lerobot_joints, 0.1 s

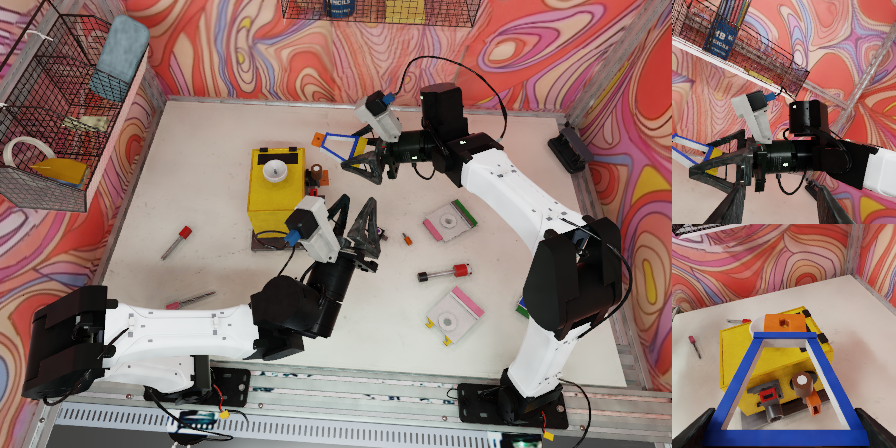R joints 24 109 91 -16 -52 -20, 405 26 244, 13 93 -35, 97 -19 -14, 78. L joints -74 74 39 59 -55 -8, 226 14 344, 93 -29 23, -37 -81 46, 46. Camera -87 24 853, 48 3 -88, 6 -100 0
{"right_j1.pos": 24.4, "right_j2.pos": 108.9, "right_j3.pos": 91.2, "right_j4.pos": -16.3, "right_j5.pos": -52.3, "right_j6.pos": -19.7, "right_grip.pos": 85, "left_j1.pos": -74.5, "left_j2.pos": 73.9, "left_j3.pos": 39.3, "left_j4.pos": 59.4, "left_j5.pos": -54.6, "left_j6.pos": -7.5, "left_grip.pos": 51}

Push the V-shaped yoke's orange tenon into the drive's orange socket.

{"right_j1.pos": 22.7, "right_j2.pos": 111.2, "right_j3.pos": 87.4, "right_j4.pos": -4.0, "right_j5.pos": -51.6, "right_j6.pos": -31.1, "right_grip.pos": 39, "left_j1.pos": -74.5, "left_j2.pos": 73.9, "left_j3.pos": 39.3, "left_j4.pos": 59.4, "left_j5.pos": -54.6, "left_j6.pos": -7.5, "left_grip.pos": 51}
